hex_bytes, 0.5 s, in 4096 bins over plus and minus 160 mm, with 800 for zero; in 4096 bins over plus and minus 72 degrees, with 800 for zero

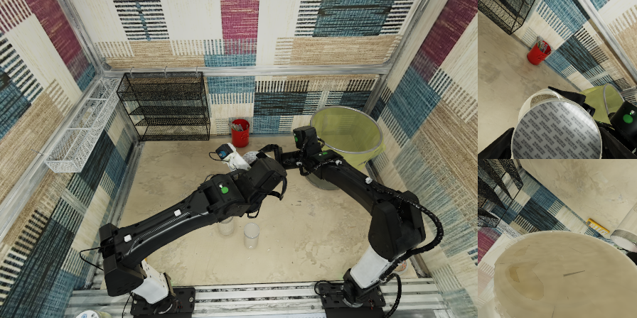R 58 632 483, -93 36 10, 15 60 -79, 82. L 35 534 411, 10 45 89, 73 -64 24, 85. Camera 885, -1 78 63, 100 1 0

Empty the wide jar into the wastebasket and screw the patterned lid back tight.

8008008008008008008FE8077FC80280080580784C
